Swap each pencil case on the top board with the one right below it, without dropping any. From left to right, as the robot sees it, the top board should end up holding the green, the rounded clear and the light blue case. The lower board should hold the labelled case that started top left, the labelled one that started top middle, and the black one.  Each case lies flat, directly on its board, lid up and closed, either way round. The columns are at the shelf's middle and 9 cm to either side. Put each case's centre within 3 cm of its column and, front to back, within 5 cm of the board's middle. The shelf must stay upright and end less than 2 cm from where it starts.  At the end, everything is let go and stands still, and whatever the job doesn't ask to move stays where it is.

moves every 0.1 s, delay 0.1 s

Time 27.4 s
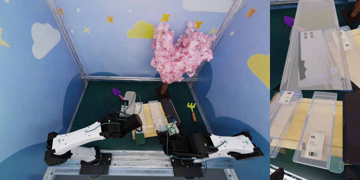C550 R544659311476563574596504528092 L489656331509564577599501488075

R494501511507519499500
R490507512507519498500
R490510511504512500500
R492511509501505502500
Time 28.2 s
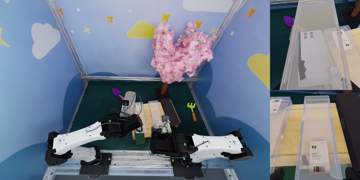C550 R539664317492559580600501509092 L489656331508564577599501488075

R497513505
R498513505
R499512504
R499511503499499499500
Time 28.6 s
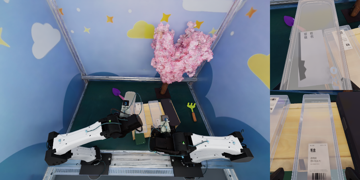C550 R539666319492558581600501509092 L489656331508564577599501488075

R500509501
R502509499498500498500
R502508499
R503508499
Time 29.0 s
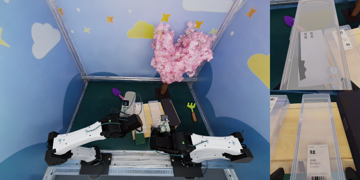C550 R539667319492558581600501509092 L489656331508564577599502488075

R502507499
R502507499
R502507499498500498466
R502507499498500498466
R501507499498500498482
R501507499498499498487
